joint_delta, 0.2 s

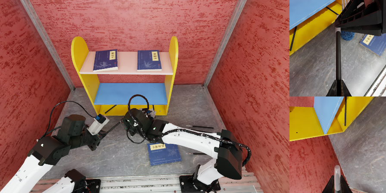R joints 61 87 68 -13 13 99, 257 79 240, 60 60 -53, -37 -37 -85, 10. L joints -30 43 53 -55 11 10, 181 164 244, 50 -51 -70, -71 -71 0, 7. Camera -125 -22 855, 66 -2 -75, -3 -100 0

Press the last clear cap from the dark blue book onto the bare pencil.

R501498496510484498522 L497498498512499497493
